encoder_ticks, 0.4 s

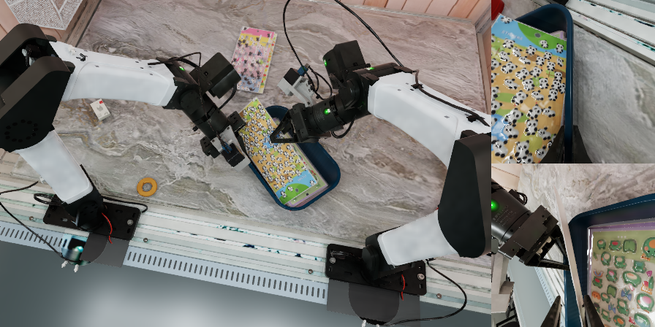R joints 27 86 55 -44 -46 -1, 205 -66 119, -17 73 -67, 48 -53 -70, 22. L joints -42 96 53 -27 41 94, 172 -2 61, -27 -65 -71, -65 66 -37, 8. Camera -145 -60 725, 42 8 -91, 18 -98 0
2351,3026,2672,1544,1519,2039,22,1567,3141,2648,1738,2519,3117,8

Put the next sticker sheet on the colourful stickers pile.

2351,3024,2676,1547,1510,2036,22,1572,3144,2641,1767,2486,3091,0
